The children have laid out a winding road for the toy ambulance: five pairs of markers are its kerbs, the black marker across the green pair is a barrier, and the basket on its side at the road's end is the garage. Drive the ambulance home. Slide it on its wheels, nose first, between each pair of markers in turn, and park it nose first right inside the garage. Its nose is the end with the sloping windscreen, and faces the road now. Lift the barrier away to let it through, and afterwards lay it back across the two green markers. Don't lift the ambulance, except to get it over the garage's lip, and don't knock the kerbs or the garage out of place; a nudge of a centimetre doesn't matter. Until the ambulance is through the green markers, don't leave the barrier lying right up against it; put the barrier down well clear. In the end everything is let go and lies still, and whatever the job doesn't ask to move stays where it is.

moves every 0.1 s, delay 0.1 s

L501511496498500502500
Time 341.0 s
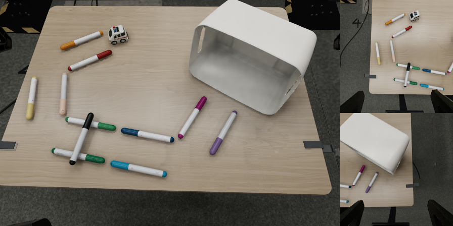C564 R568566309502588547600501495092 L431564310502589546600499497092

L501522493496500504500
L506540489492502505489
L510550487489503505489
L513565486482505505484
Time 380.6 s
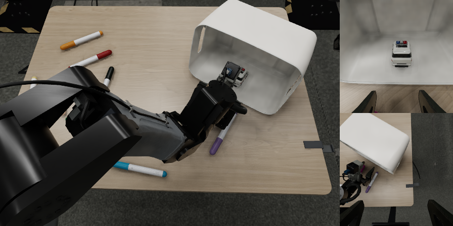C564 R568566309502588547600501495092 L529629326547551572582504443059

L453459471495509499500
L449459498489508500500
L448458519484505501500
L445474530474500505500
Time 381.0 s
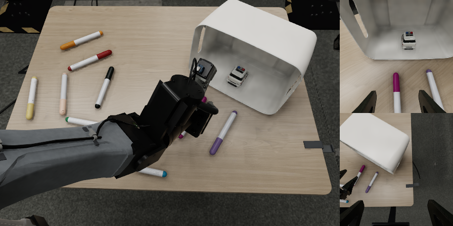C564 R568566309502588547600501495092 L508621322542566562582500443059

L445482535469497507500
L440488534466492511496
L436497534465490514500
L431500531469488516494
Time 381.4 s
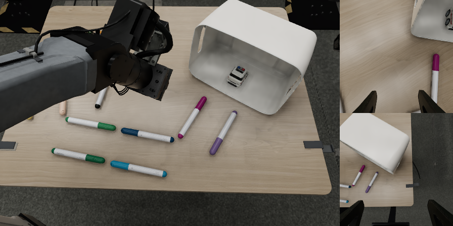C564 R568566309502588547600501495092 L483618331519594528591494459056

L424501532473487518500
L430506526480489514500
L436513523486491510500
L453527511491495506500
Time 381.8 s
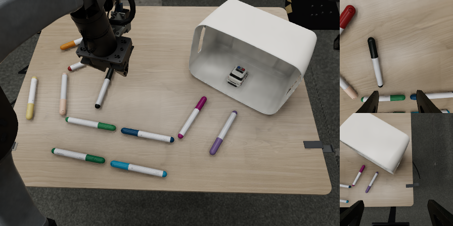C564 R568566309502588547600501495092 L460620339501600499597499476053

L468539502494499503500
L484535497496501501500
L492530493495501500500
L499515497498500499500
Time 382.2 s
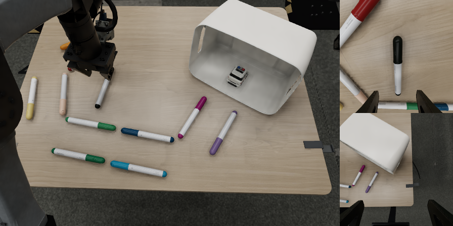C564 R568566309502588547600501495092 L452630340499600495598500478053

L504504500500500498500
L503501499
L503501499
L502501499
L502501499
L502501499
L502501499
L502501499
L502501499
L502501499
L502501499
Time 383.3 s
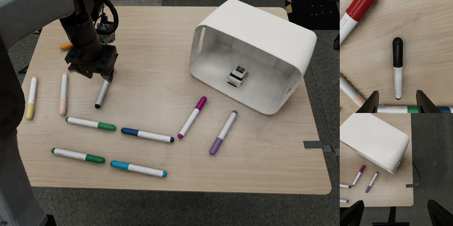C564 R568566309502588547600501495092 L453630340499600496598500478053

L501501498
L501501498
L500501498
hold
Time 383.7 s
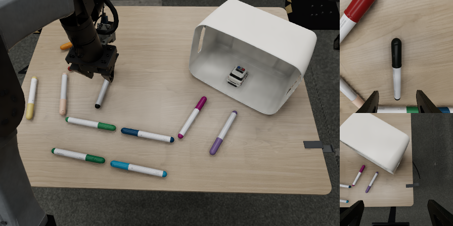C564 R568566309502588547600501495092 L453630341500600496598499478053

L500501498
L498511495498499500500
L496521491496499500500
L495528490495498500493
L494531492496498500493
L494530494497498501493
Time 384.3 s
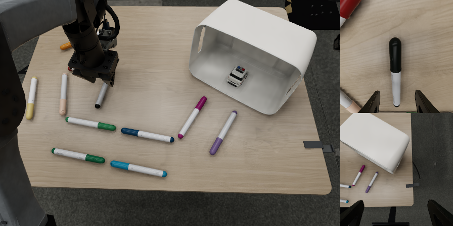C564 R568566309502588547600501495092 L453637340501600495598498478047

L494527494497498501500
L495520496498499501494
L495516496498499501495
L497509498499499501500
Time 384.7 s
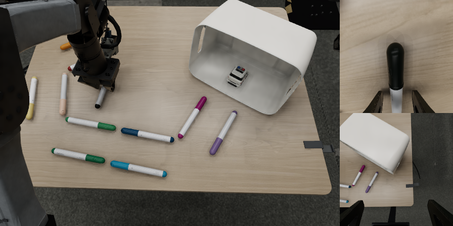C564 R568566309502588547600501495092 L453641340501600496598498478039

L499504499500500501500
L498504499500500501461
L498504499499500501461
L498505496498500501487
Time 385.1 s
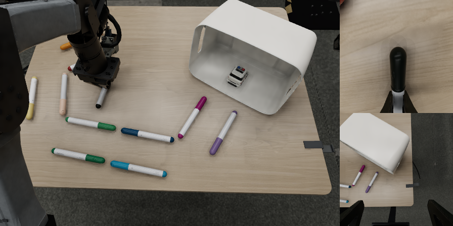C564 R568566309502588547600501495092 L453641340501600497598498478013

L498504496498500501488
L498505496498500501488
L498505496
L498489501501500501490
L499475506503500500490
L497458501503501500490
L495442499505503500490
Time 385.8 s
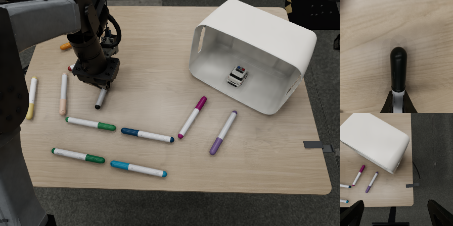C564 R568566309502588547600501495092 L453639339501600494598498478013

L490450474504503500490
L485465453504502500490
L481482434
L481493431
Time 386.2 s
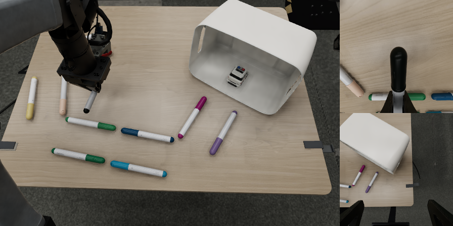C564 R568566309502588547600501495092 L450628324501600493597498477013

L483495440
L485495447503501500490
L488502461504500500490
L490509470
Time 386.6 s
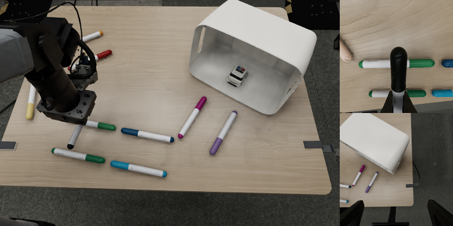C564 R568566309502588547600501495092 L445628304501600495597498477013

L493515482500500501490
L495518489497501501490
L497508498500500501490
L499500501501499501490
